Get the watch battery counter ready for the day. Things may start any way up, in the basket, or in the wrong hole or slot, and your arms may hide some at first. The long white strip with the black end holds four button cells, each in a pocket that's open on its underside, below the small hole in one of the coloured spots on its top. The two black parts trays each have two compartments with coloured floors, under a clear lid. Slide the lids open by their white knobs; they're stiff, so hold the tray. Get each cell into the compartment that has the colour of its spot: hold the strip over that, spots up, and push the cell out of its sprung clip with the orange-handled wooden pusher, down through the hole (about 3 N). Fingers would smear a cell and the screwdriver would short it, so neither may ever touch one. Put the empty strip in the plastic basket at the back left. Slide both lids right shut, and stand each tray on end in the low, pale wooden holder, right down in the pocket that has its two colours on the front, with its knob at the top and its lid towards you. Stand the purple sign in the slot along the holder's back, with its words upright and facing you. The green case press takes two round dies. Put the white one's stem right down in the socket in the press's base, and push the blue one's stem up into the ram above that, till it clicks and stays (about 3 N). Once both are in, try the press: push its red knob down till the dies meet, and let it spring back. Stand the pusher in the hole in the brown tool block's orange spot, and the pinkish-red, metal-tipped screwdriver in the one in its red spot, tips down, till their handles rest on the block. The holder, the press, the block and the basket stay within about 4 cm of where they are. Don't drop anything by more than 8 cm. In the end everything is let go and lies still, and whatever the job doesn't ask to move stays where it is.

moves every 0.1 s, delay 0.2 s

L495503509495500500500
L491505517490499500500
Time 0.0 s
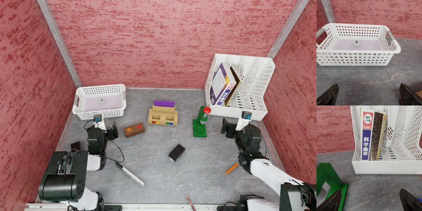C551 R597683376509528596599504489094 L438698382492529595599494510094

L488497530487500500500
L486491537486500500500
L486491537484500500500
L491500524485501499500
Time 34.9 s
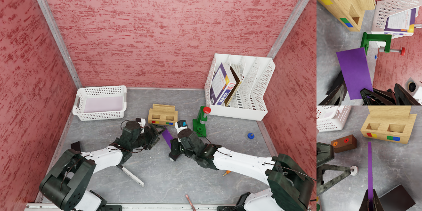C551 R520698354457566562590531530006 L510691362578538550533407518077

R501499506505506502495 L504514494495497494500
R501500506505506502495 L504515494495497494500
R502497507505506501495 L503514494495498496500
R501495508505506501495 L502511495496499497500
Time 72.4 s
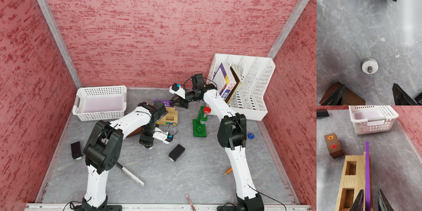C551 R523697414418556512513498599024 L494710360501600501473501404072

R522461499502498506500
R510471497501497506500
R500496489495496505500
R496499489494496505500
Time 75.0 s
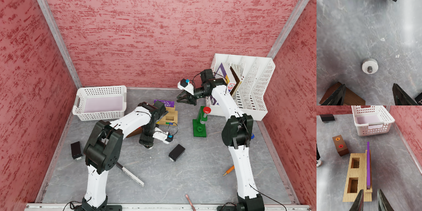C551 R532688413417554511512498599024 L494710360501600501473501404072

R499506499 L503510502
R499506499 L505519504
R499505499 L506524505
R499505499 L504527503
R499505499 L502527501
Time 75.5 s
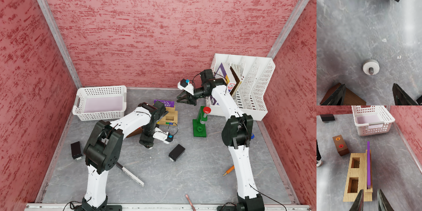C551 R532688413417554511512499599024 L495712361502600502473503404072

R499505499 L501524499
R500503499 L502517500
L502516500
L501516499
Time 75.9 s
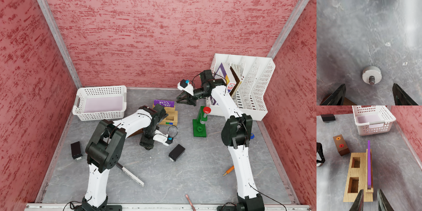C551 R532689412416554510512500599024 L495717361502600502473502404072

L500518497
L499518496
L500517497
L501514498
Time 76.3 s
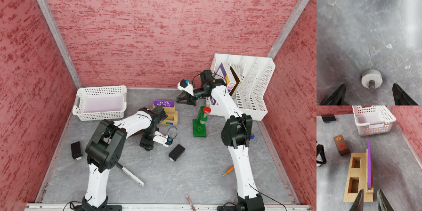C551 R531689412416554510512500599024 L494719360502600502473503404072

L501511499
L501510499
L501510498
L501510498
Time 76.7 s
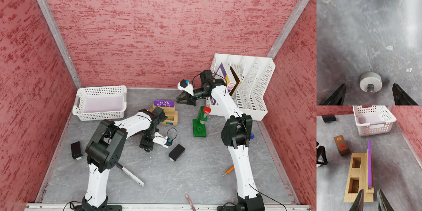C551 R531689412416553510512500599024 L494721360502600503473503404072

L501509498
L500510498
L500510498
L500510498
L500510497
L500510497
L500510497
L500509498
L501509498
L500508498
L501506498
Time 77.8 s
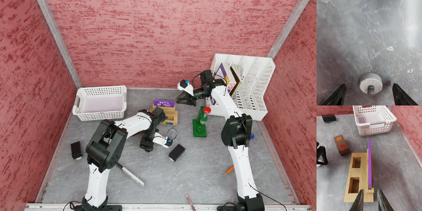C551 R531689412416554510512500599024 L494721360502600503473503404072

L501506499
L501506498
L501506499
L501506498
L501506498
L501506498
L501506498
L501506498
L500505498
L500503499
hold
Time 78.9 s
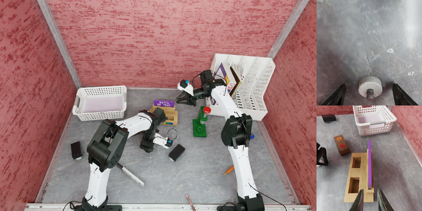C551 R531689412416554510512500599024 L494723360502600502473502404072

hold
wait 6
L500500500500500500460
L500500500500500500460
L500500500500500500460
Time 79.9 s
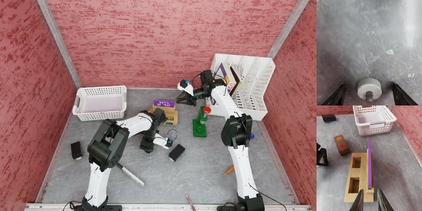C551 R531689412416554510512500599024 L494723360501600501473502404063

L500500500500500500466
L500500500500500500468
L500500500500500500468
L500500500500500500468
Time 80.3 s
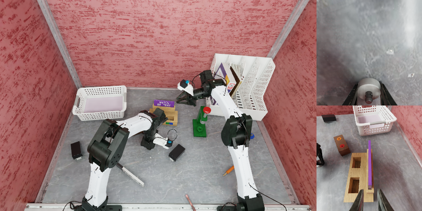C551 R531689412416554510512500599024 L494723360501600501473502404033

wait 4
R504500497496505498532 L500485500501501499490
R508501495492509495532 L500470500502501499490
R510499494491510494517 L500464500503501499490
R510482496493513492500 L511455508510503497490
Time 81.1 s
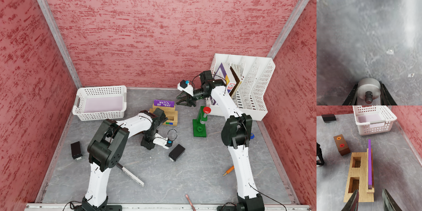C551 R532692411417554508513504599048 L494723359501600501473501404033

R510472495493515490500 L521450514516505494490
R508471495494513491500 L522456515516505494490
R506475493490515491500 L524460514519506493490
R503482490486517490500 L525463515523506492490
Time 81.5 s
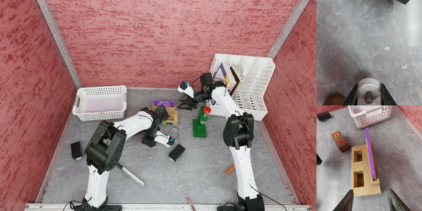C551 R534693410421561510523514596056 L497715360503600506470507405033

R500483487484520490500 L527465514526507491490
R497479485484522490500 L527467512528507490490
R495478482485523491500 L526471513529507489490
R495482480484523491500 L524474514529507488490
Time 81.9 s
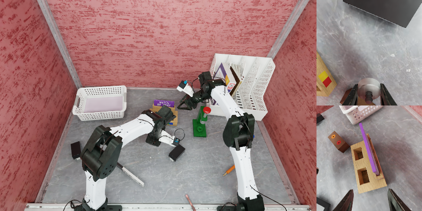C551 R534693407428569510537526589056 L504709361509597522465524410033

R495489479483524491500 L523474514530507486490
R495492480483524492500 L523473514531507485490
R496492479483524492500 L523469514532507484490
R495489479484524492500 L524465514532506483490
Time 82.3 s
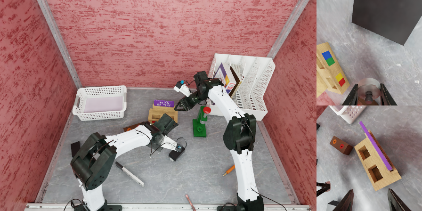C551 R530691400435576509555538574056 L509709359518590540460544419033

R496487480484524492500 L524462514533506482490
R496487478483524492500 L523459513533505482490
R499488477483524492500 L521457512534505482490
R501488477483524492500 L521454511535504482490
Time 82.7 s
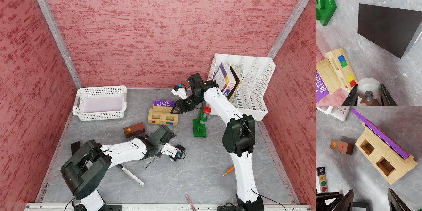C551 R526692394442581506571547553056 L512709358530577556460564434033

R504487477483525492500 L519455508535506485490
R506487477483525493500 L518456506535507488490
R508489475483525493500 L514466502534509492490
R509490475483524493500 L510477499533509495490
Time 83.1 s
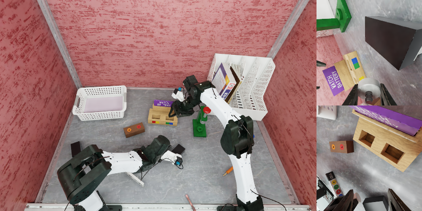C551 R524693388448585500582550528056 L515709356541559569461580454033

R508490474484524493500 L508480502526506495490
R507489475484524493500 L507476506519503494490
R507490473484523493500 L509465511515501491490
R506490473484523494500 L508465510512500491490
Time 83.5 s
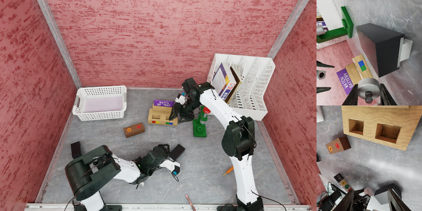C551 R525694381451587494587549500056 L516712353548546575456586475033

R504491470482522494500 L505472508509499493490
R502491468481521494500 L504476507508499494490
R498490469481518496500 L503477507507499494490
R496490469482514497500 L503478506507499494490
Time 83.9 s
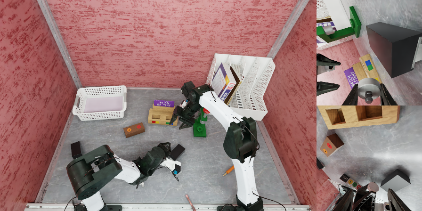C551 R525695374454588487587542473056 L517709354550540577458589481033

R496489473485511498500 L503479506506498494490
R498490478489508498500 L503479506506498494490
R499492480490507498500 L503480506506499495490
R500494482490506498500 L503480505506499494490
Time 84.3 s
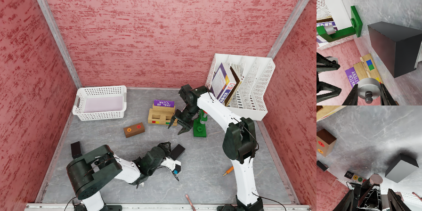C551 R523695367453586478583534456056 L517708354550539577458589482033

R500495483490506498500 L503480505506499494490
R500497483490505498500 L503480505506499494490
R500499483490505498500 L503481505505499495490
R500500483490504497500 L503481505505499495490
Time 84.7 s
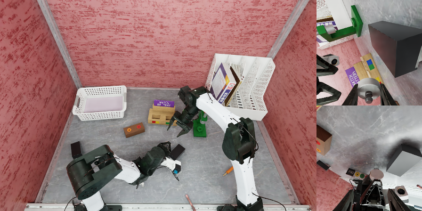C551 R522694364452583473581531450056 L517708355550539577458589482033

R501501486492503497500 L503482505505499495490
R502500489494502497500 L503482505505499495490
R503501492495502497500 L503483505505499495490
R504502493496501497500 L502483504505499496490
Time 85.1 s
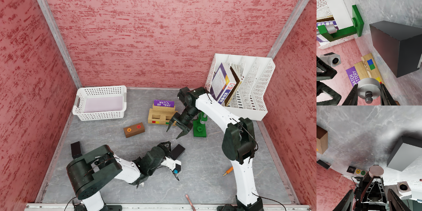C551 R521694362450581469579528445056 L517707355550538578459589483033

R503502493497501497500 L502484504504499496490
R504502494497501497500 L502485504504499496490
R503502494497501497500 L502485504504499496490
R504502494497501497500 L502485504504499496490
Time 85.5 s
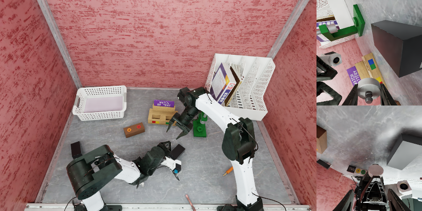C551 R521694361450581468579527445056 L517707355550537578459590483033

R504502494497501497500 L502485504504499496490
R504502494497501497500 L502485504504499496490
R504502494497501497500 L502485503504499496490
R504502494497501497500 L502487503503500497490
R503502495498501497500 L502489502502500497490
R503502496 L502492502
R502501497 L502493502
